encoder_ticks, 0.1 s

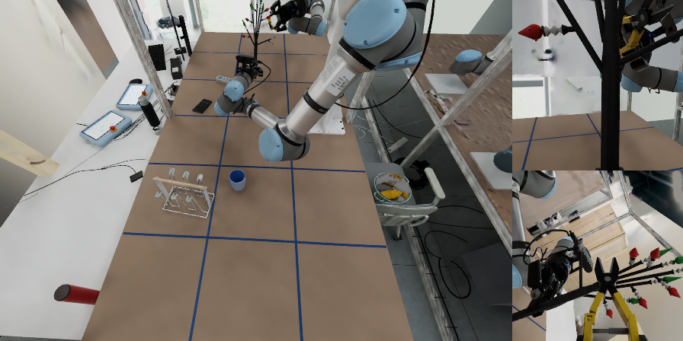R joints 15 -89 136 -10 64 -52, 343 -143 505, 60 80 -4, 37 -24 90, 51. L joints -45 -136 -72 -209 -137 -34, 421 18 368, -26 -95 -17, -96 26 0, 15. Camera 373 1108 1006, 2 -57 -82, -100 -4 0
2219,1031,3592,1930,2779,1452,51,1532,503,1232,-333,488,1665,15

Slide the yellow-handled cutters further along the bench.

2495,1124,3428,2080,3115,1587,50,1532,503,1232,-333,488,1665,0
